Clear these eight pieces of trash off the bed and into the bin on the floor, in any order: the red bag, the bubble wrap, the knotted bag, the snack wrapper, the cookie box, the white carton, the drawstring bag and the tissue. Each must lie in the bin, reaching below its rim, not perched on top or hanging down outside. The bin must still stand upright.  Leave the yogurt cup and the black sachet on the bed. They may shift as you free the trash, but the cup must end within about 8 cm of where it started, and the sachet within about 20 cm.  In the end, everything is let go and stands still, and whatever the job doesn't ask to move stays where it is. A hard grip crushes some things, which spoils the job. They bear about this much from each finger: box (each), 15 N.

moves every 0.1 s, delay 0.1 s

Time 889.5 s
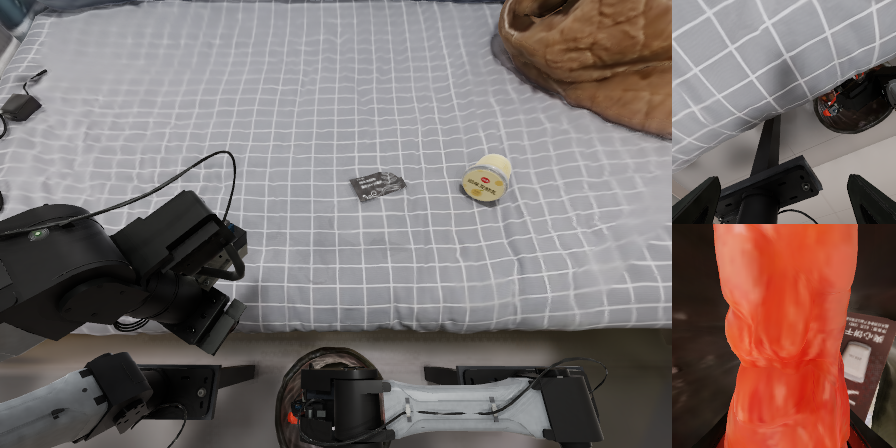C566 R492739215472586457470535589060 L452619265500600500588500452091

R511503494
R511503494
R510503495
R509503497
R507502499
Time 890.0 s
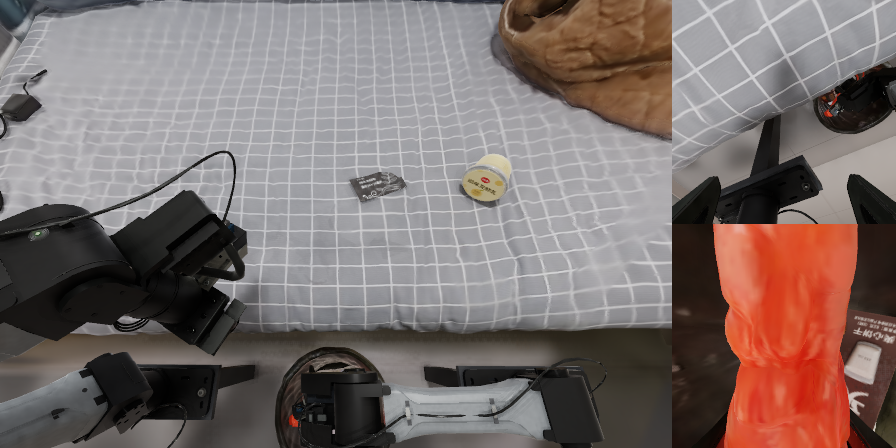C566 R493740213473586456469535588060 L452619265500600500588500452091

R504501500
hold
hold
hold
R500499500500500500533
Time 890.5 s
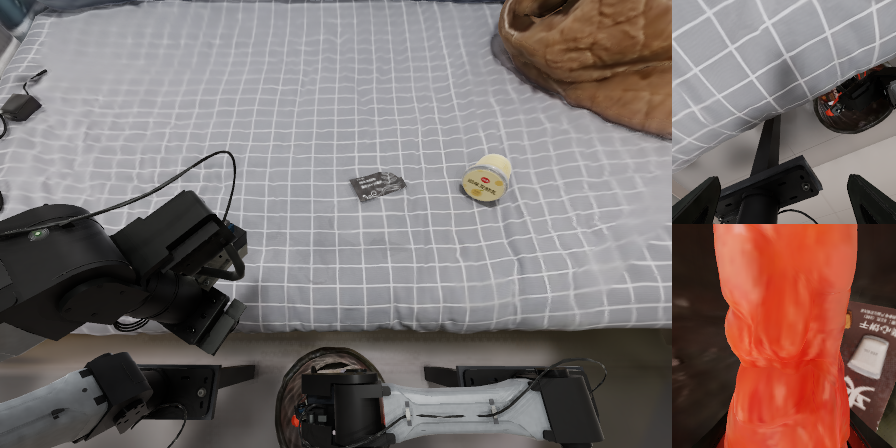C566 R494740213474586457469535588067 L452619265500600500588500452091

R500498500500499500533
R500496500500499500518
R498494500
R496484500
R494474500
